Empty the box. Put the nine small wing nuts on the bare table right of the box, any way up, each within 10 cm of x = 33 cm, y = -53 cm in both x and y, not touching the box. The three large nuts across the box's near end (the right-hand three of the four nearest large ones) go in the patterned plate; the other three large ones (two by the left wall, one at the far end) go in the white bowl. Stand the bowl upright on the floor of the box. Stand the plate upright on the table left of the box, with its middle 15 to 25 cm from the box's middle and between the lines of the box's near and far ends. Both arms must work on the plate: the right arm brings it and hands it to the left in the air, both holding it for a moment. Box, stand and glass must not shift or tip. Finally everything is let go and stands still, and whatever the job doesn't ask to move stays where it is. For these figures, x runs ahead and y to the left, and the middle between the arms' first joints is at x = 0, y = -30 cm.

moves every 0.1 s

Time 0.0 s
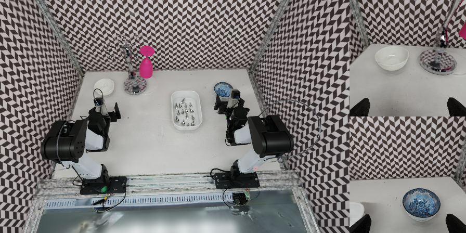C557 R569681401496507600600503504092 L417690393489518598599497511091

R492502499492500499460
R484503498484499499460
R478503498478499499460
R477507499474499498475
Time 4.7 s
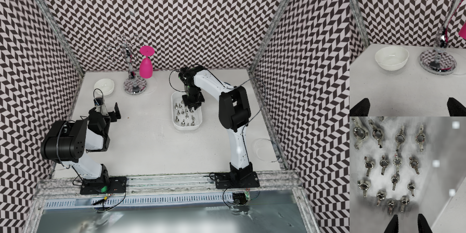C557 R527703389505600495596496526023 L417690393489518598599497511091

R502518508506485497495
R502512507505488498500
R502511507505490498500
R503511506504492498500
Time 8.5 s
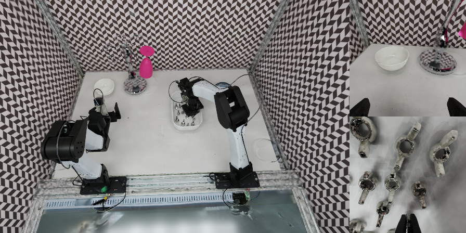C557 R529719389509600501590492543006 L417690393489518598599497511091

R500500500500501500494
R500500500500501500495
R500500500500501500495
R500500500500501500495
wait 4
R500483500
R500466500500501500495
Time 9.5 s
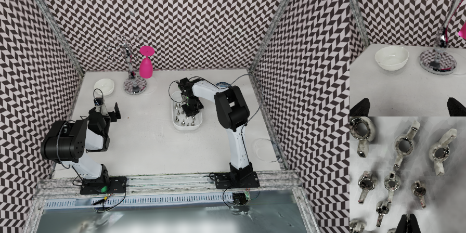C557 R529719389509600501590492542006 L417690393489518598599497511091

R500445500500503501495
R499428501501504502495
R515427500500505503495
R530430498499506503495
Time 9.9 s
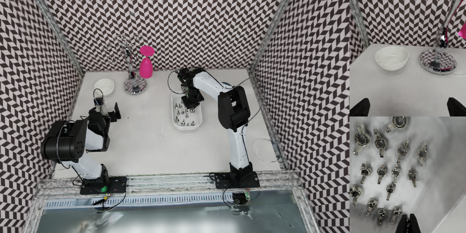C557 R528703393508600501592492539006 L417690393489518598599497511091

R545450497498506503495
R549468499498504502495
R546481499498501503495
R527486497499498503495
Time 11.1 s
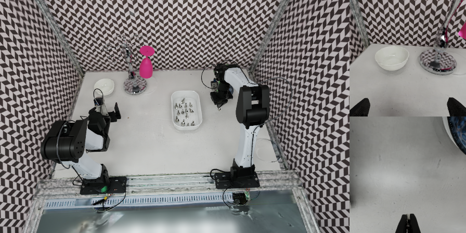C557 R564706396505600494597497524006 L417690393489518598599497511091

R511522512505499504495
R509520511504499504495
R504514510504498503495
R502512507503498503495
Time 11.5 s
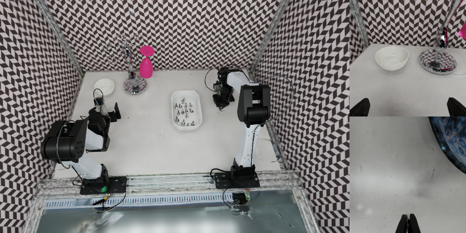C557 R568713398504600496597498522006 L417690393489518598599497511091

R502510506503498503495
R502509505502498503495
R503509504501498503495
R503508504501498503495
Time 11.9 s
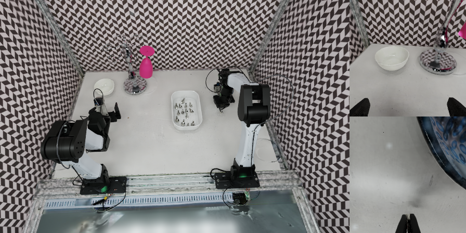C557 R569716399503600497597498522006 L417690393489518598599497511091

R502508503501498502495
R502508502501498502495
R501507502
R501504502501498502495
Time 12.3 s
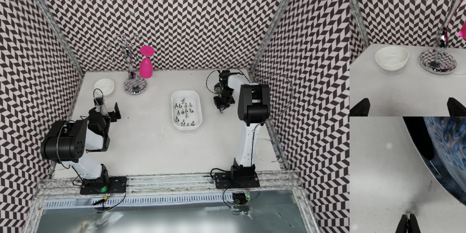C557 R570718399503600497597498522006 L417690393489518598599497511091

R500501502
hold
hold
hold
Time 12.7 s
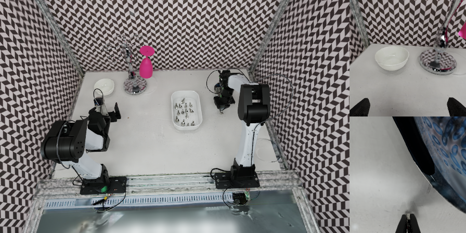C557 R570718400502600497597498523006 L417690393489518598599497511091

hold
R499500500500499502514
R499499500500500501508
R499499500500500501506
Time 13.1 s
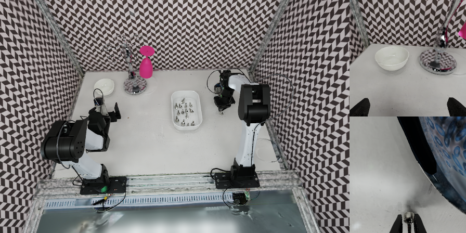C557 R570719400501600497597500524015 L417690393489518598599497511091

hold
hold
hold
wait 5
R493483502
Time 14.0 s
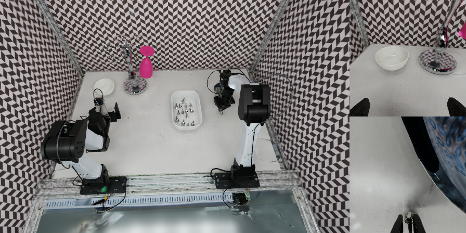C557 R570718400500600497597500524014 L417690393489518598599497511091

R486467504501499500500
R478448506
R473437506503499500500
R467432503503499500500
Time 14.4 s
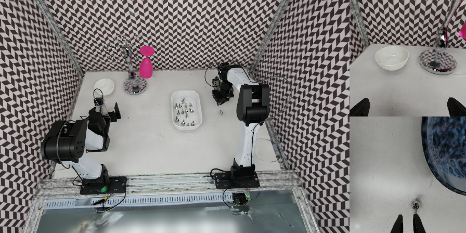C557 R565706404500600500597500525014 L417690393489518598599497511091

R466431500502499500500
R463446499501500500506
R460463499500500500506
R460483497
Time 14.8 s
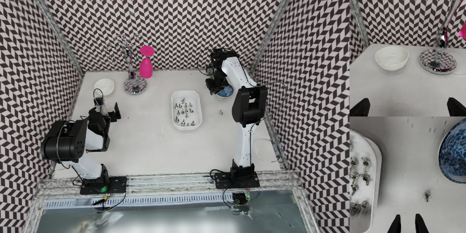C557 R552689407498600506596500528019 L417690393489518598599497511091

R459497499496501499500
R458503503497501499500
R459503504
R459506507500502500500
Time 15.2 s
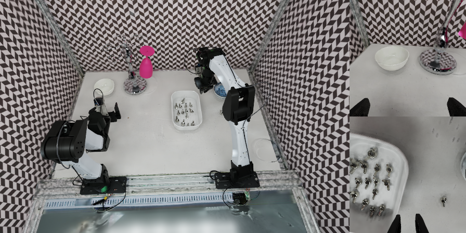C557 R538689409498600504595501530019 L417690393489518598599497511091

R460512508501502500500
R465515507
R476526506501501499500
R486531506
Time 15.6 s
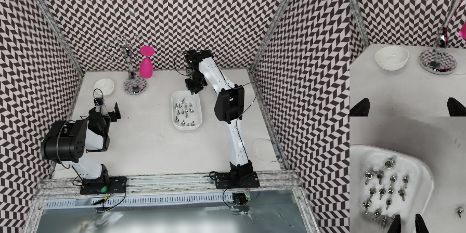C557 R529696410498600503595501531019 L417690393489518598599497511091

R493533505
R494524510505501501500
R493512512507501501500
R494509511507501501500
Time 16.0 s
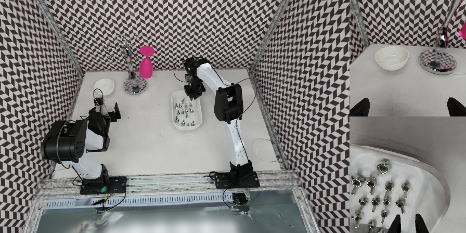C557 R528706409499600501595501530019 L417690393489518598599497511091

R494505511507500501500
R495506509506500501500
R495503508506500500500
R495502508505500500500
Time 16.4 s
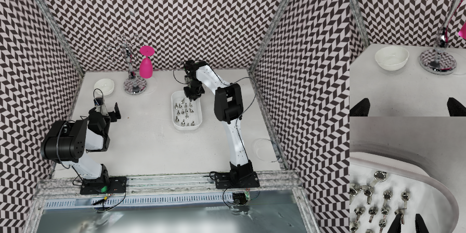C557 R528710410498600503595501530019 L417690393489518598599497511091

R496501507505500500500
R496503506504500500500
R496505505504500500500
R497502505504500500500
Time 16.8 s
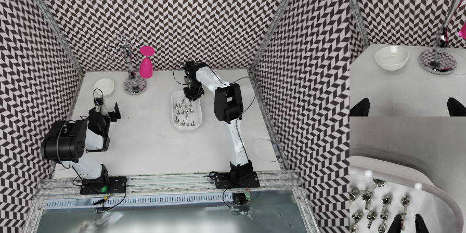C557 R528712411497600504595501530019 L417690393489518598599497511091

R497500504503500500500
R497497504503500500500
R497496504503500500500
R497496504503500500500
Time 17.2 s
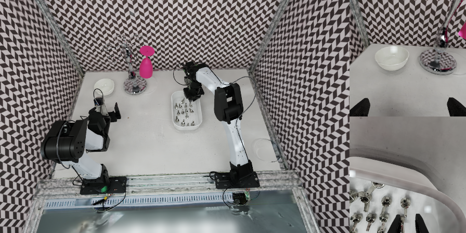C557 R528712411497600504595501530019 L417690393489518598599497511091

R497496504503500500500
R497496503
R498496502
R498496501
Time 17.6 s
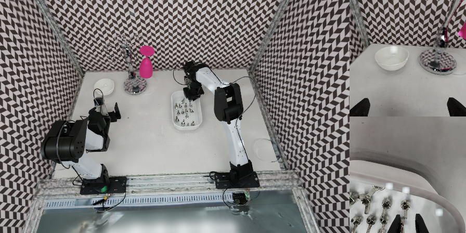C557 R527712412497600506595501530019 L417690393489518598599497511091

R498496500
R499497500
R500497500
R500497501
R500497500
R500497500
R500497500
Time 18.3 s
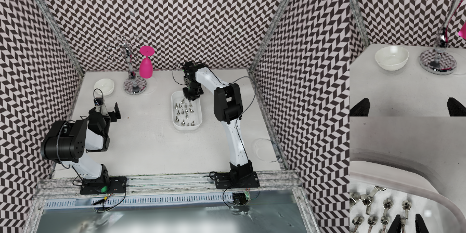C557 R527712412497600506595500531019 L417690393489518598599497511091

R500497500
hold
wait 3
R500507500
R499512499
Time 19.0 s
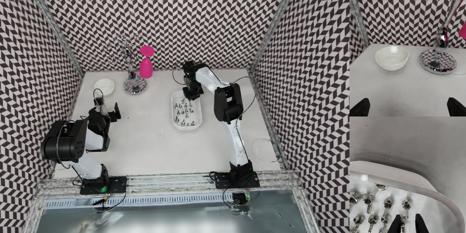C557 R527712412497600507595500531019 L417690393489518598599497511091

R499515499
R498515500
R498510502
R497511503
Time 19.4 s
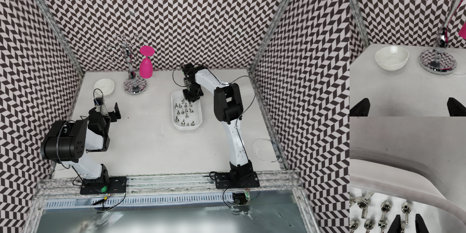C557 R527715411498600506595500530019 L417690393489518598599497511091

R498512502
R498514502
R499516500
R498514501
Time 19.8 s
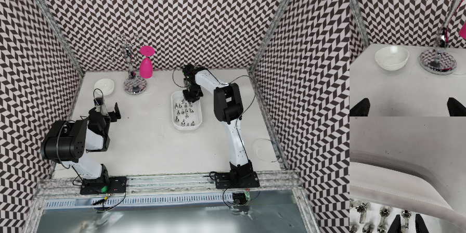C557 R527716412497600507595500530019 L417690393489518598599497511091

R499512500
R499510501
R499510500
R499510499
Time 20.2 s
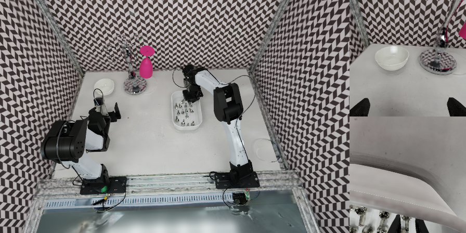C557 R527717412497600507595501530019 L417690393489518598599497511091

R499510499
R500509499
R500509499499500499481
R500509498498500499481
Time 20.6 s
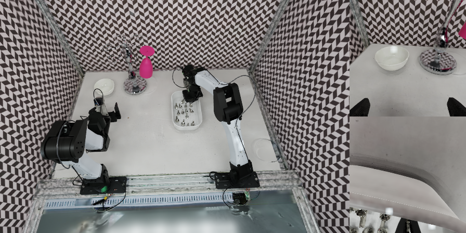C557 R526717412497600508595500530005 L417690393489518598599497511091

R500508498498500499494
R501508498
R501508498
R501508499
R501507499
R501507498
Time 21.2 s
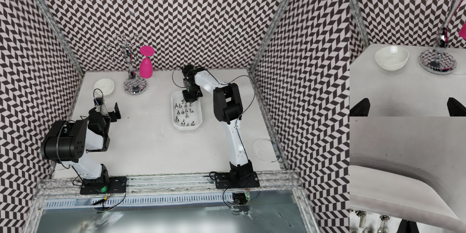C557 R526717412497600508595500530003 L417690393489518598599497511091

R500507498
R501507498
R501507498
R501507498
R501507498
R501507498
R501507498
R501507498
R501507498
R501507498
R501507498
R501491498
R501475498
R500454499499502500498
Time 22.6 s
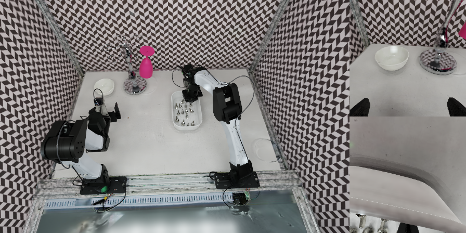C557 R526716412498600506595500530003 L417690393489518598599497511091

R500433499
R511423491502504500498
R523427479500504500498
R537449466498504499498
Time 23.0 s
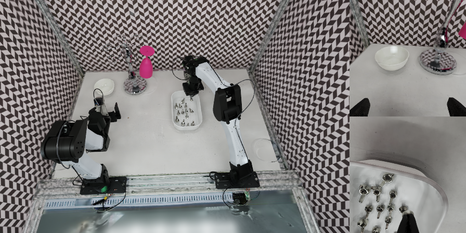C557 R527703411498600505596500528003 L417690393489518598599497511091

R542457465500503500498
R546463470503504501498
R542466478507503502498
R538470483509501503498
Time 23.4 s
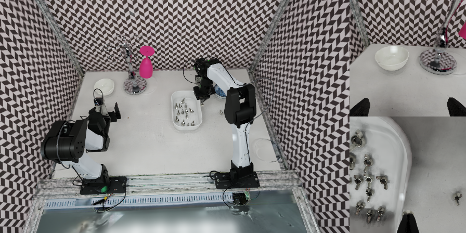C557 R542699400501600499597499523003 L417690393489518598599497511091

R536472483509500503498
R536476485510500503498
R536480485510500503498
R534484486510500503498
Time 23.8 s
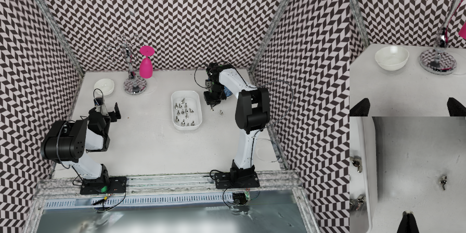C557 R553700393501600499598499520003 L417690393489518598599497511091

R529494491510500503498
R524504495510499502498
R520511498509499502498
R518513501510499503498
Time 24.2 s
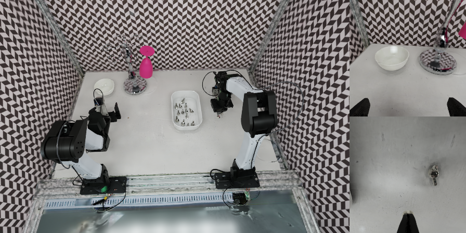C557 R563709386502600498598499518003 L417690393489518598599497511091

R516509505511500503498
R514504507511500503498
R511498510512499502498
R507491511511499502498
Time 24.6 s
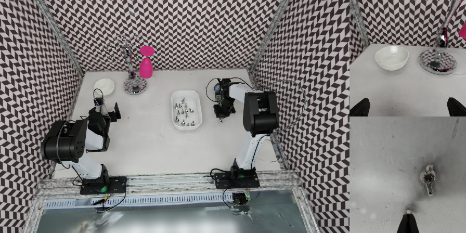C557 R568717384501600499599499517003 L417690393489518598599497511091

R506490510510499502498
R506489509509499502498
R506491507508499502498
R507493505507499501498
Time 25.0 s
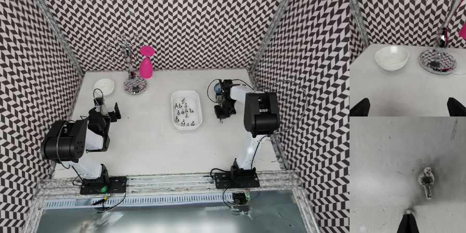C557 R568718385499600502599501517003 L417690393489518598599497511091

R507496505507500501498
R508499504506500500498
R510501504505500500498
R510502503505500500498
